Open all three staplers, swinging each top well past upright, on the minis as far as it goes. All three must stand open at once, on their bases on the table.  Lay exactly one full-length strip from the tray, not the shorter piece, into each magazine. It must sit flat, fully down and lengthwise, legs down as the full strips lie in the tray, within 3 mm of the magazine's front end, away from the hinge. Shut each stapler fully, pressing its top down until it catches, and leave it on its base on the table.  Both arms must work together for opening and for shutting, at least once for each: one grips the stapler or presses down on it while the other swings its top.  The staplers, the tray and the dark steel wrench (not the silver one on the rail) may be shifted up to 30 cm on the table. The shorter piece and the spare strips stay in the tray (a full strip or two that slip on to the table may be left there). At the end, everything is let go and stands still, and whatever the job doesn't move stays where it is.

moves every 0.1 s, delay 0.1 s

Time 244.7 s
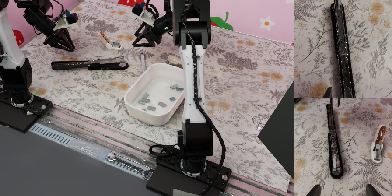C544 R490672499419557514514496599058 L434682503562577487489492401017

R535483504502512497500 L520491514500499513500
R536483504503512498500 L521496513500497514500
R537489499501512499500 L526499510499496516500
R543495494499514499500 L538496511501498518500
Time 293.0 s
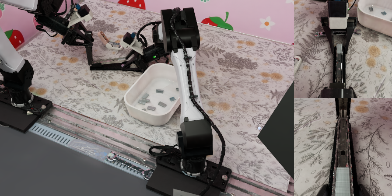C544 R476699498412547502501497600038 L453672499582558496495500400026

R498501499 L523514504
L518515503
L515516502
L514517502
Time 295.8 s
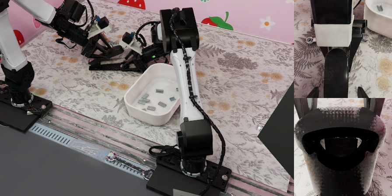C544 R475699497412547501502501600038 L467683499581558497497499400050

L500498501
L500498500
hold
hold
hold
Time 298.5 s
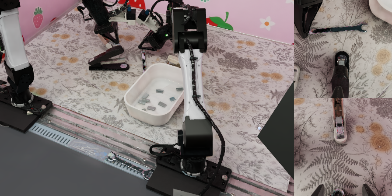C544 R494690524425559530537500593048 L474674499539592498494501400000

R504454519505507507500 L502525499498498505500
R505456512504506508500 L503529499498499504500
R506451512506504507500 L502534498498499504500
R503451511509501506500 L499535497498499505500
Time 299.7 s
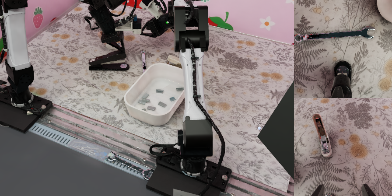C544 R496677529426555539550505587048 L478683499538592499494501400000

R496497500503497501500 L486493498498499504500
R497507498 L490487499
R498510497 L488481499
R498510497 L489476500
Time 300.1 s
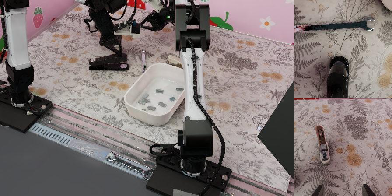C544 R496672531425551541547499588048 L476686498534594497495499400000

R498511498497500500500 L490472501
R499510498497500500500 L494472503502500498500
R499509498 L496473504503501497500
R499509498 L497475503503501497500
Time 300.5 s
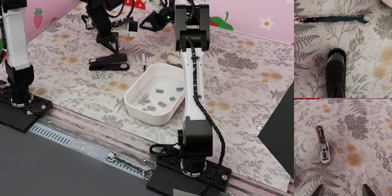C544 R496672530425551541547499588048 L473683498532595496496497400000

R500508498 L496475503502501497500
R500507499 L497474504503501497500
R500505500 L497473504503501497500
R500505500 L497474504503502497500
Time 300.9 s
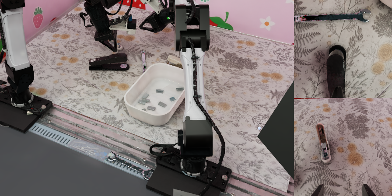C544 R496673530425552540547500588048 L472681498531595496496497400000

R500505500 L498477503502502497500
R500505500 L499480503502502497500
R500505500 L500483503502501497500
R500505500 L501483503502501497500
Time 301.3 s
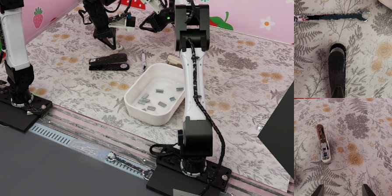C544 R496673530425552540547500588048 L471679498531595496496497400000

R500503500 L501483503503501496500
L501485503503501496500
L501490501502501497500
R500498501 L501496500
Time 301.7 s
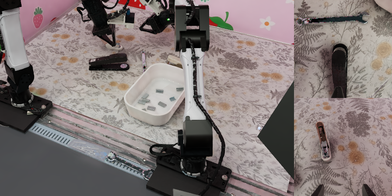C544 R496675530425552539547501588048 L471674499534594498495500400000

R500498501
R500497501 L501502499
R501498501
R501498501
R500498501
hold
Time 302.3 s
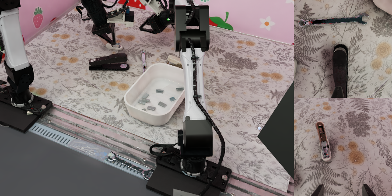C544 R496675530425552540547501588048 L471674499534594498495500400000

hold
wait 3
R513493497499504500500 L499496500
R526485495499508499500 L498490501
R526484494499508499500 L498489501
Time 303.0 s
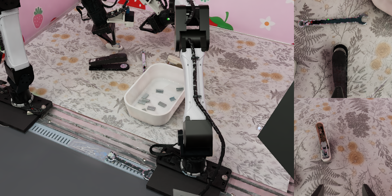C544 R497676529425553539548504588048 L471674499534594498495500400000

R535468494502511498500 L503485496499502500500
R539455495505512497500 L507484489499505501500
R539452493505513496500 L510484485499507501500
R540453492505513496500 L519492478499511501500
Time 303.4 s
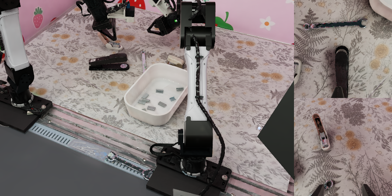C544 R505674526428555543555508583048 L473669499536593498494500400000

R541459489504514496500 L525502471498513501500
R540466486503514496500 L529509470498514501500
R540468483502514496500 L530511468498514501500
R540467482503515495500 L532509470499514499500
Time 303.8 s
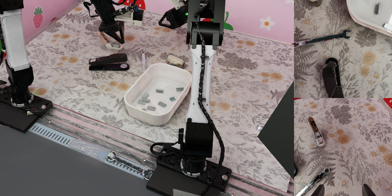C544 R516665522435556550565507576048 L480669490535593492481499402000

R539467482503514495500 L533507472500513498500
R537469481503514495500 L532507470500513497500
R535471480503514495500 L532508469500513497500
R532476478502513496500 L530508468500513498500
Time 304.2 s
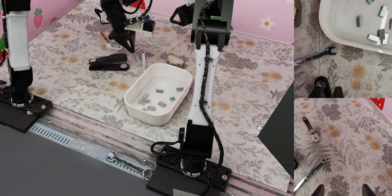C544 R527659516442558557574507567048 L490672480534593486467498406000

R527479481503512496500 L530508467500513498525
R524480485504510496500 L529508465500513497525
R521482487504509496500 L526509465500512497517
R518483489504508496500 L525510463500512497500
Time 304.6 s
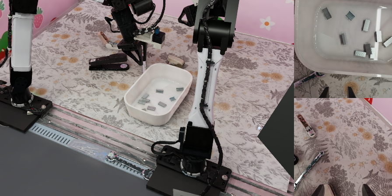C544 R533656510448560561580507560048 L498675468533593481454498411024

R516484490504507496500 L525511463500512497500
R515484491504507496500 L524511464500511497500
R512485494504505496500 L523516465499510498500
R510486496504504496500 L520520469499509498500
